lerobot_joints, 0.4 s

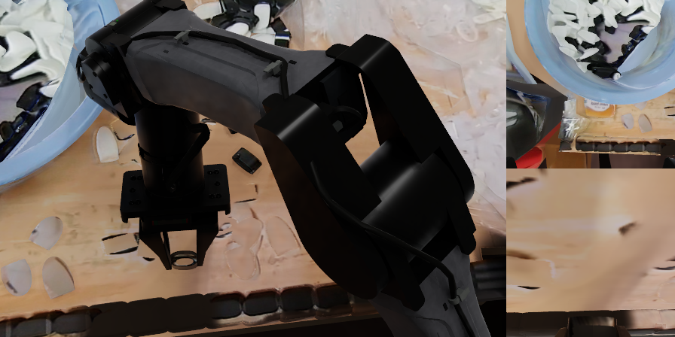R joints 38 131 101 -82 -15 36, 243 21 35, -45 -1 -89, -1 -100 2, 29. L joints 13 77 98 -85 6 11, 274 282 310, 44 2 -90, 3 -100 -1, 92. Camera 2 3 699, 45 -9 -89, -11 -99 4
{"right_j1.pos": 37.8, "right_j2.pos": 130.7, "right_j3.pos": 101.1, "right_j4.pos": -81.6, "right_j5.pos": -15.1, "right_j6.pos": 35.9, "right_grip.pos": 32, "left_j1.pos": 13.3, "left_j2.pos": 77.4, "left_j3.pos": 98.4, "left_j4.pos": -84.7, "left_j5.pos": 5.6, "left_j6.pos": 10.9, "left_grip.pos": 100}

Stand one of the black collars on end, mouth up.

{"right_j1.pos": 38.1, "right_j2.pos": 131.4, "right_j3.pos": 100.7, "right_j4.pos": -78.8, "right_j5.pos": -13.8, "right_j6.pos": 35.6, "right_grip.pos": 19, "left_j1.pos": 13.3, "left_j2.pos": 77.4, "left_j3.pos": 98.4, "left_j4.pos": -84.7, "left_j5.pos": 5.6, "left_j6.pos": 10.9, "left_grip.pos": 100}
